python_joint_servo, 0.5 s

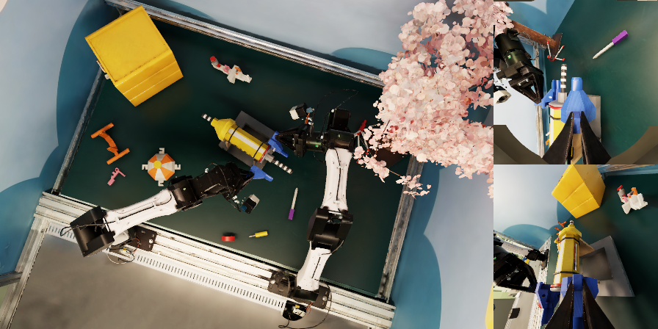R joints 7 134 117 -69 -69 -38, 444 -90 161, -9 93 -35, 71 -19 -68, 12. L joints -47 90 60 -7 6 67, 297 -37 161, 46 -64 -61, -68 18 -71, 12. Camera 173 -67 1404, 12 4 -99, 30 -95 0
right.servo_j([0.128, 2.335, 2.050, -1.201, -1.202, -0.666])
right.gripper.move(0.012)
left.servo_j([-0.813, 1.573, 1.053, -0.128, 0.109, 1.172])
left.gripper.move(0.012)

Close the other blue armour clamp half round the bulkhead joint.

right.servo_j([0.124, 2.333, 2.039, -1.204, -1.206, -0.652])
right.gripper.move(0.000)
left.gripper.move(0.000)
